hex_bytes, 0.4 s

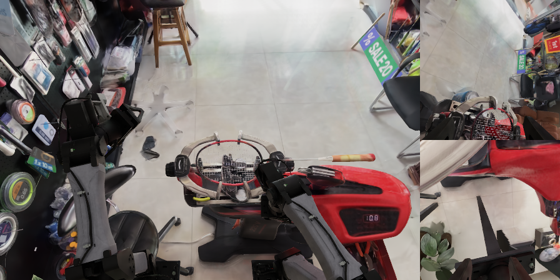R 207 818 252, 19 98 10, 98 -18 -11, 38. L -239 581 463, 32 51 80, 68 -71 18, 69. Camera 1902, -2 83 55, 100 2 0

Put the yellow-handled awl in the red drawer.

8096276FA8B29564CC92C8008008008008008003F4
